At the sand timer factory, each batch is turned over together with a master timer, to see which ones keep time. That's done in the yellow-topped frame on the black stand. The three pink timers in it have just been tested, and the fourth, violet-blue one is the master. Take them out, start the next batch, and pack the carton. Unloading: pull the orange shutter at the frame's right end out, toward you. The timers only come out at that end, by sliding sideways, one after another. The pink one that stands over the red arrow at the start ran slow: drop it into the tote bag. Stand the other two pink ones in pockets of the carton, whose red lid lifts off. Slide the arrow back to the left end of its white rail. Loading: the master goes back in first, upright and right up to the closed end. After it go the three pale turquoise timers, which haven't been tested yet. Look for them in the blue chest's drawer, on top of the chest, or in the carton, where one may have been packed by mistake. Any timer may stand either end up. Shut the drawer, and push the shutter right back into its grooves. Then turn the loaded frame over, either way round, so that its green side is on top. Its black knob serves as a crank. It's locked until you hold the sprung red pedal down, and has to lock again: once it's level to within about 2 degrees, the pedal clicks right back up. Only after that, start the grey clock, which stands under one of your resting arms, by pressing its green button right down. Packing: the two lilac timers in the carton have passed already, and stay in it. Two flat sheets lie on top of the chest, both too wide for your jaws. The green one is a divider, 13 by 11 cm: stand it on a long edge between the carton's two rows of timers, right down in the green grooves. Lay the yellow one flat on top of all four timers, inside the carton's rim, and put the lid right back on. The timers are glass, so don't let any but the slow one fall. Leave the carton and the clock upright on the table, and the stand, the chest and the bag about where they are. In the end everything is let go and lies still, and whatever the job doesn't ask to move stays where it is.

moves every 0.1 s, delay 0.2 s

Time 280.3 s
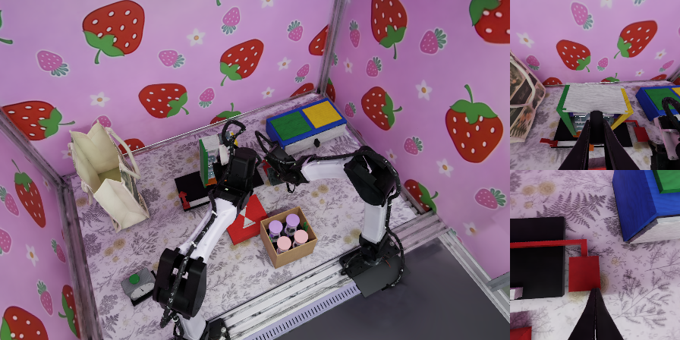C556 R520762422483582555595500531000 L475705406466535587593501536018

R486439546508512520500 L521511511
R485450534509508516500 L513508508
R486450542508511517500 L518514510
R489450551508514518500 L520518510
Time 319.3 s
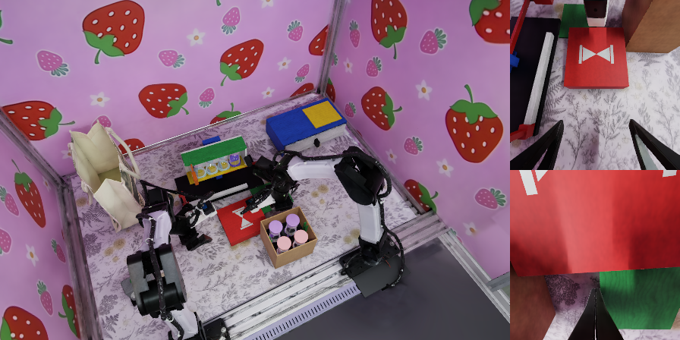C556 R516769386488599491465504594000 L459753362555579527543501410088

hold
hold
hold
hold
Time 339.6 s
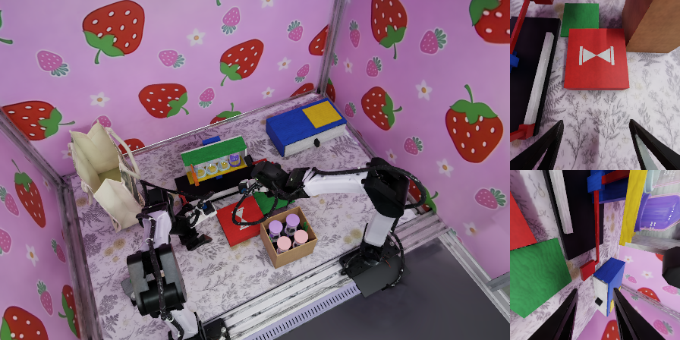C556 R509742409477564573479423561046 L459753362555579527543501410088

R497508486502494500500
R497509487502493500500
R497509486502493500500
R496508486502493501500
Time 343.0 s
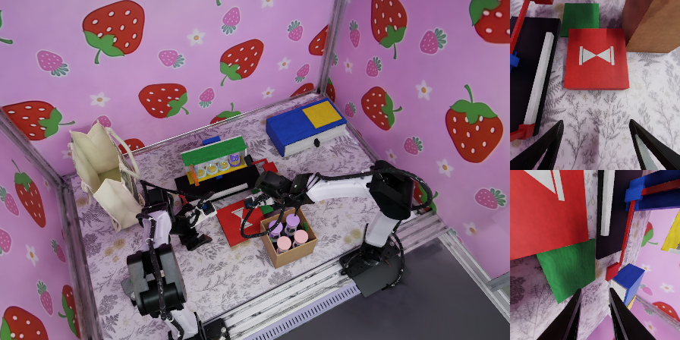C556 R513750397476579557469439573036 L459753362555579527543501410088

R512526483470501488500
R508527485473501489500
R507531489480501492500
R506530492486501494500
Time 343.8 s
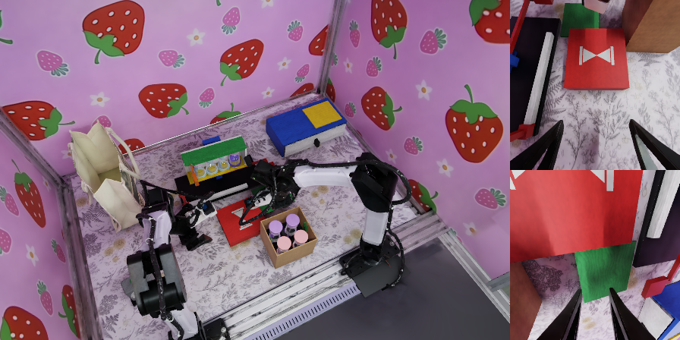C556 R516760392489597523465474590036 L459753362555579527543501410088

R506522498495501496500
R505521499496501497500
R506521498496501497500
R506520498496501497500
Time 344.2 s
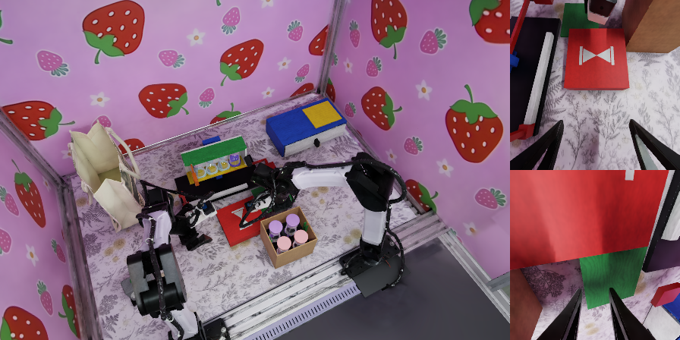C556 R516764391490597521464476590036 L459753362555579527543501410088

R505517499496501497500
R505514499496501497500
R505512500497501497500
R505512499497501497500
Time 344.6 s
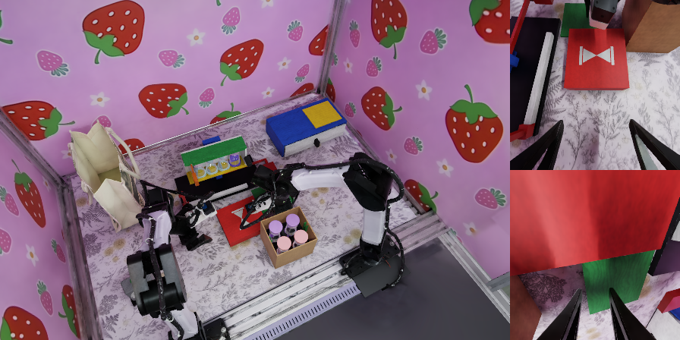C556 R516766391490597521464477590036 L459753362555579527543501410088

R506512500497501496500
R506512499497501496500
R505510499497501497500
R504506499498501498500
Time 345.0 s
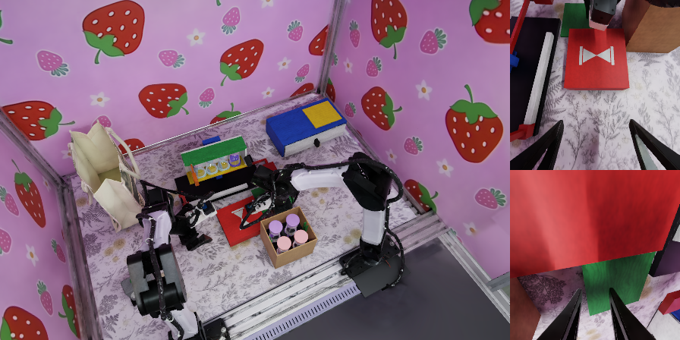C556 R517767391491597520464478591036 L459753362555579527543501410088

R502502499
R502501499
hold
hold
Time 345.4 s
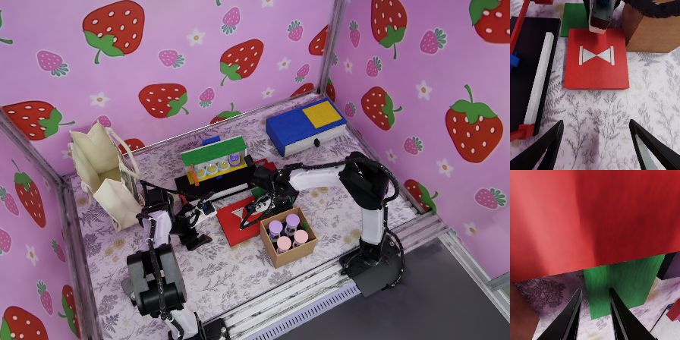C556 R517769391492598519465480591036 L459753362555579527543501410088

hold
R501502501501500500500
R502504503503500501500
R501503505504500502500
R498501508505500502500
R497500509505500502500
R496500511505500502500
R495500513506500502500
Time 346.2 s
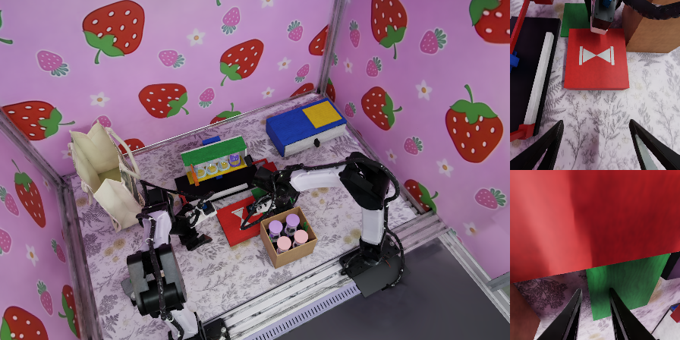C556 R518770390492598519465480591036 L459753362555579527543501410089

R495499515507500503500
R495499514506500502500
R497500510505500501500
R498500507504499501500
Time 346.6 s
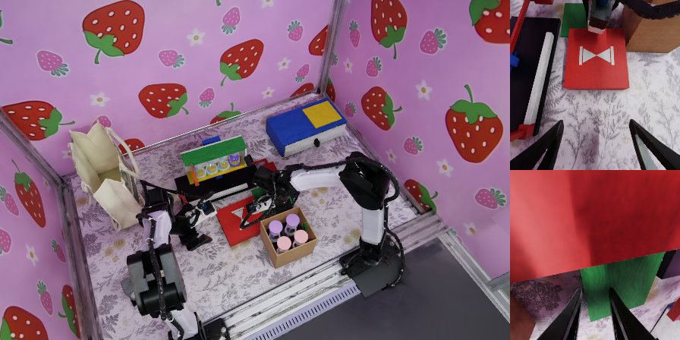C556 R517769392491597521466477591036 L459753362555579527543501410089

R498500506504499500500
R498500506504499500500
R498500506504499500500
R498500505503499500500
R498500504503499500500
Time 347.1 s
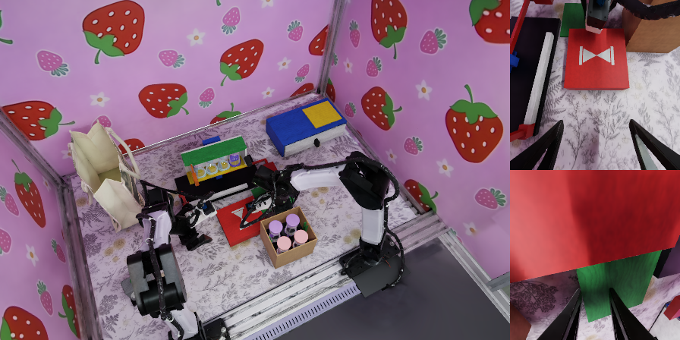C556 R517769393490597522467476591036 L459753362555579527543501410089

R499500503
hold
hold
hold
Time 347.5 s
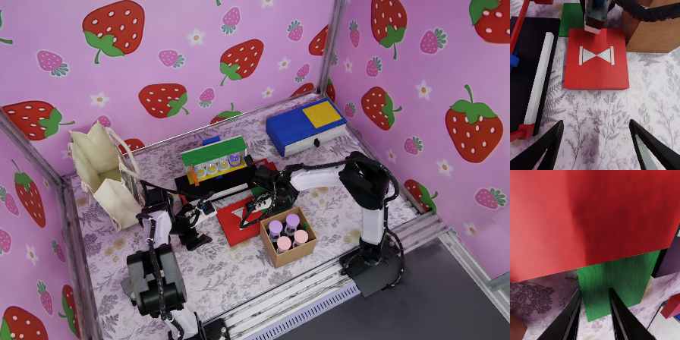C556 R517769394490597524466475591036 L459753362555579527543501410089

hold
hold
hold
hold
hold
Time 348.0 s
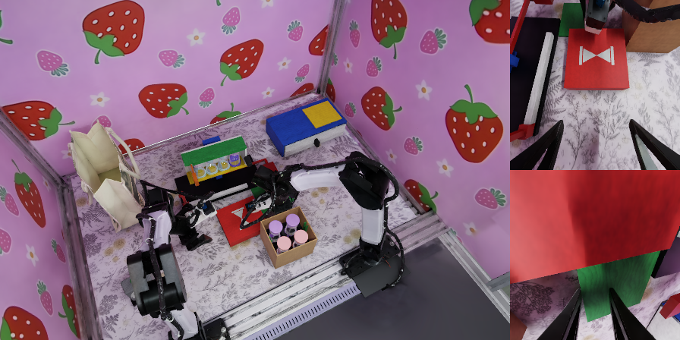C556 R517769394490597524465474590036 L459753362555579527543501410089

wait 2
R499503502
R499506502
R499506502
R498505503501500501500
R496504506503501503500
R494502509505502504500
R494501511505502505500
R493500513505502505500
R494501512504502504500
R495501511504502503500
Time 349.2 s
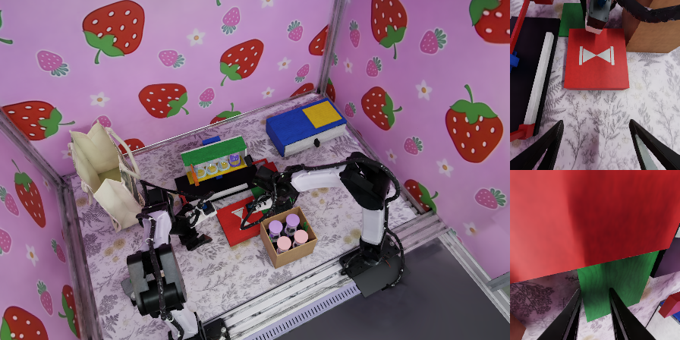C556 R517769394489596525465473590036 L459753362555579527543501410089

R495499510504502503500
R496496510504502503500
R496493511504503503500
R496490511504503503500
R496487511505503503500
R496483512506503503500
R496477513507503503500
R496472514508503504500
R495466515509503505500
R491460516510503506500
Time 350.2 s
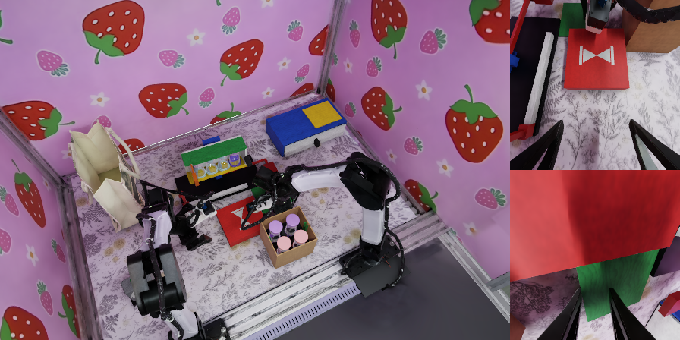C556 R517769394490596526465472589036 L459753362555579527543501410089

R488455518511502508500
R485452519512502509500
R482451522512502510500
R480450524513502511500
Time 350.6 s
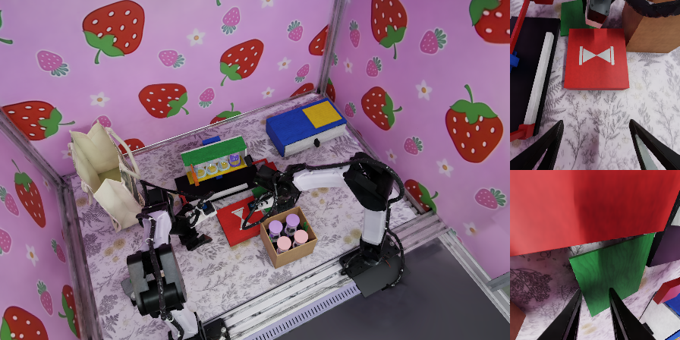C556 R520766395493595529465471589036 L459753362555579527543501410089

R479451526513502511500
R478452528513502511500
R477454529512502511500
R477456530512502511500
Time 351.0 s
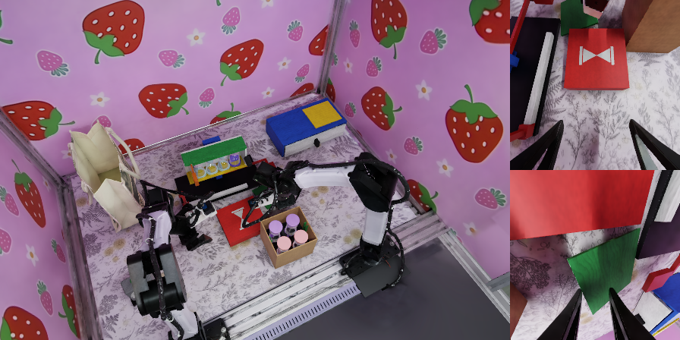C556 R520761396495595531464469588036 L459753362555579527543501410089

R478460530512502511500
R479463531511502511500
R478465532512503511500
R478466532512503511500
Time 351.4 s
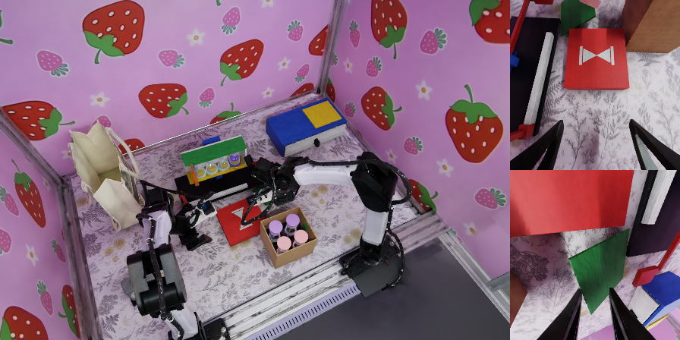C556 R519757397495595532462469587036 L459753362555579527543501410089

R477467534514503513500
R476467536515504513500
R475466537519504516500
R473464539523504518500
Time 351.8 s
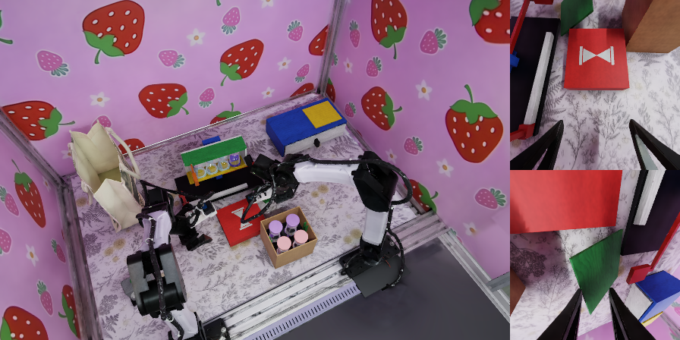C556 R518755398494594532460468586036 L459753362555579527543501410089

R473463538528504520500
R473462537531505522500
R472461536532505523500
R471459536532505524500
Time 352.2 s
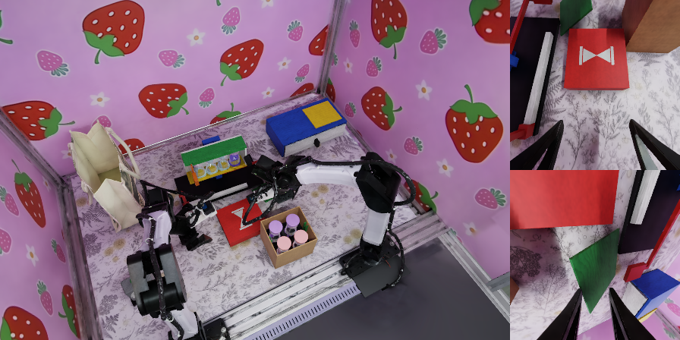C556 R518754399492592538459462583036 L459753362555579527543501410089

R470458534532504525500
R470457533531504526500
R469456531531504527500
R469454528530504527500
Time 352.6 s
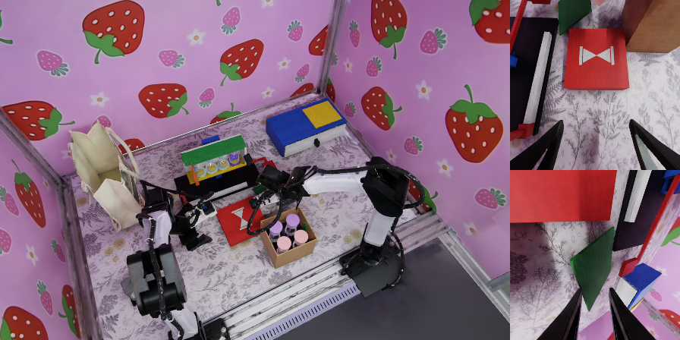C556 R519755400487584553459447574036 L459753362555579527543501410089

R470455525527504526500
R472457522523503525500
R474458520519503524500
R477461518515503521500
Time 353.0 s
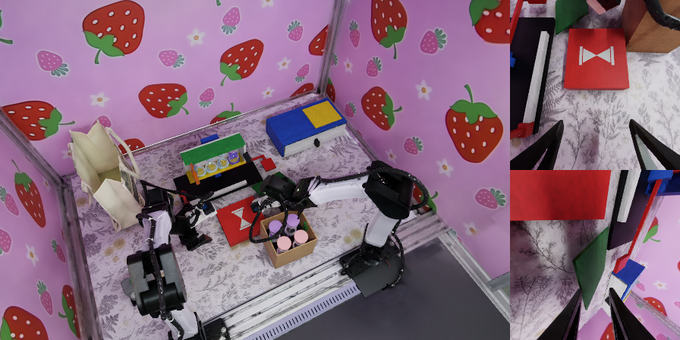C556 R518755401481573566461433563036 L459753362555579527543501410089

R479464515511503518500
R482468513509503516500
R484471511507503515500
R485473510506502514500
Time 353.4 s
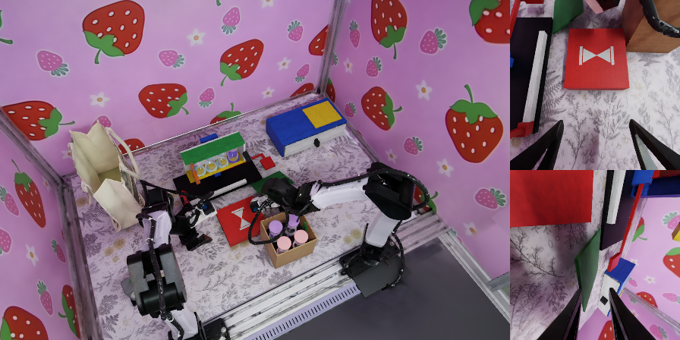C556 R517754402477566572465426557036 L459753362555579527543501410089

R486475510505502513500
R486476509504502513500
R487478508504502512500
R487478508504501512500
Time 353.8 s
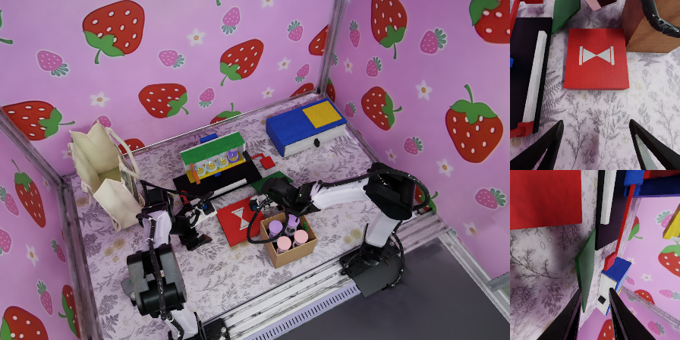C556 R516752403476563574467424555036 L459753362555579527543501410089

R488479508503501511500
R488480507503501511500
R489481507502501511500
R489481507502501511500
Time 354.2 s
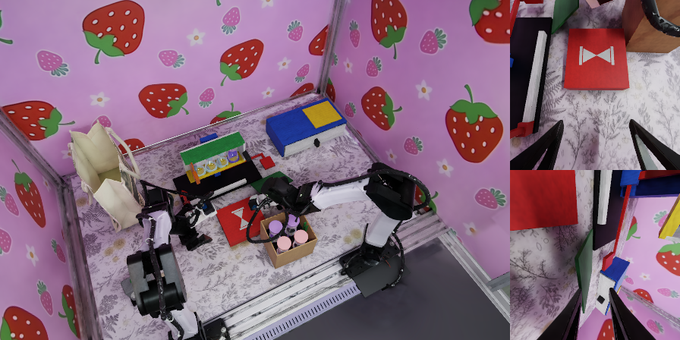C556 R516751403476562574468423554036 L459753362555579527543501410089

R489482507502501510500
R489482506502501510500
R489482506502501510500
R489482506502501510500
R489482506502501510500
R489482506502501510500
R489482506502501510500
R489482506502501510500
R489482506502501510500
R489482506502501510500
R500500500500500500500
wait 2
R499498501
R498496502
R498496502
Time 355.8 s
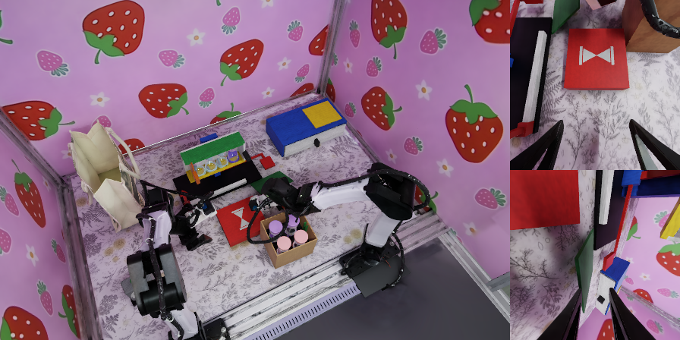C556 R516752403476562574467423554036 L459753362555579527543501410089

R498496502 L506501509506501494500
R498497501 L512503518512502488500
R498496501 L516512517515503481500
R498497501 L516520513515502476500
R498497501 L511514509512502481500
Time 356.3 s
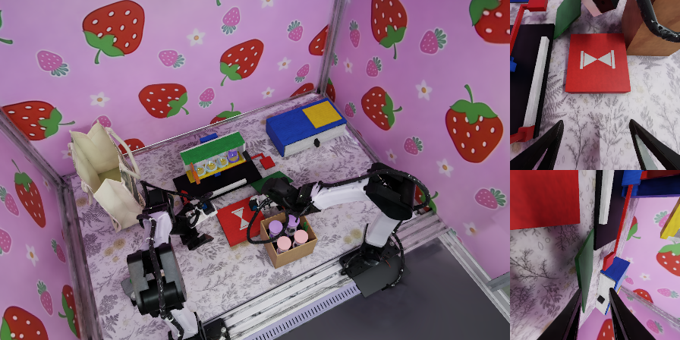C556 R516752403476562574467423554036 L461754364559575530542502409089

R498497501 L510510509511502483500
R498497501 L510505510511502485500
R498497501 L510508506509502486500
R498497501 L509510502506501487500
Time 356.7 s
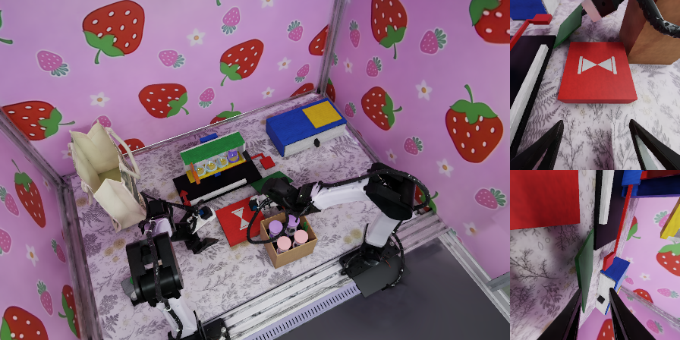C556 R516752403476562574467423554036 L464761365572561535543501410089

R498497501 L506505502506501490500
R499498501 L505503503505501491500
L505503503505501492500
L506505501504501492500
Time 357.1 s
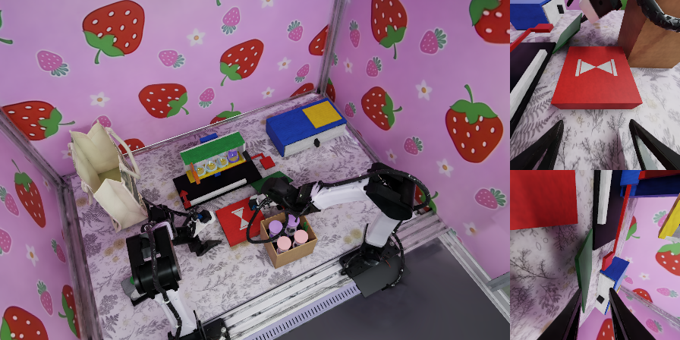C556 R516751403476562575467422554036 L466765366577552536542500409089

L506506500503500492500
L506506500503500491500
L505504501502500493500
L503501501502500494500
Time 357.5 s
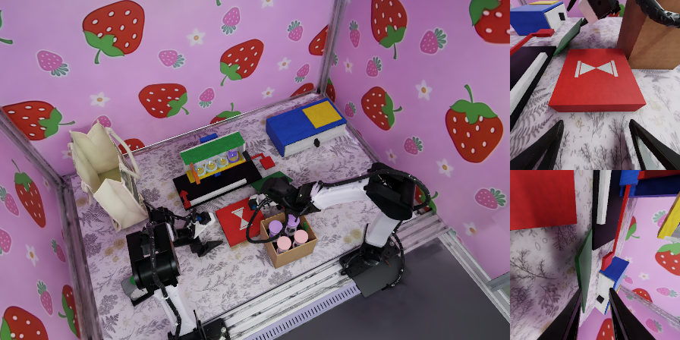C556 R516751403476562575467422554036 L467767366580546538542501409089

L502499501501500496500
L502499499501500496500
L502500499500500497500
L502500498500500497500
